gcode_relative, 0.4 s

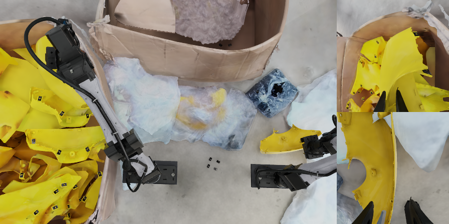R 138 -440 155, 0 1 -100, -97 -24 0, 49. L 378 577 630, 32 65 -68, 23 -76 -62, 12. Camera 58 195 1504, 17 1 -99, 3 -100 0

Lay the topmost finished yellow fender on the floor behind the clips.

T1 G91 G1 X0.0 Y0.0 Z0.0 A0.0 B0.0 C0.0 S49.6
T2 G91 G1 X-8.4 Y-29.5 Z12.9 A-0.1 B0.0 C-3.5 S0.0
